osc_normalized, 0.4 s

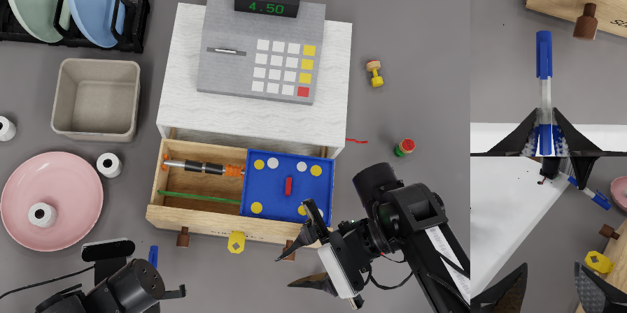R 191 -89 188, -36 75 -55, 87 49 11, 40. L 147 132 133, 21 -20 -96, 16 -96 23, 9. Camera 160 5 907, 28 0 -96, 6 -100 2

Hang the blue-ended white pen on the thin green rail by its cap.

[0.017, 0.221, 0.015, -0.010, -0.053, 0.129, 0.13, -0.013, 0.011, 0.042, 0.203, -0.318, -0.273, 1.00]
